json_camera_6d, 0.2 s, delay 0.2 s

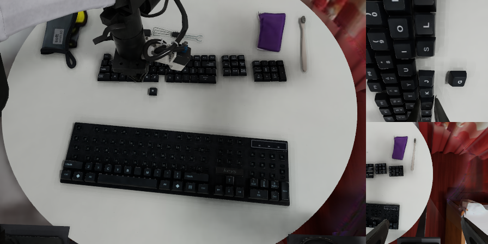R 353 -123 314, 1 -4 100, 100 4 -1, 92. L -99 -107 616, 1 43 90, -5 90 -43, 16. Camera 535, -2 -42 -91
{"right": {"position": [0.353, -0.123, 0.314], "rotation": [0.040, -0.998, -0.044, 0.999, 0.041, -0.007], "gripper": 0.092}, "left": {"position": [-0.099, -0.107, 0.616], "rotation": [0.999, 0.040, -0.029, -0.049, 0.902, -0.428], "gripper": 0.016}}

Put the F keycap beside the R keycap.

{"right": {"position": [0.353, -0.123, 0.314], "rotation": [0.040, -0.998, -0.044, 0.999, 0.040, -0.007], "gripper": 0.092}, "left": {"position": [-0.100, -0.106, 0.617], "rotation": [0.999, 0.042, -0.025, -0.049, 0.900, -0.432], "gripper": 0.015}}
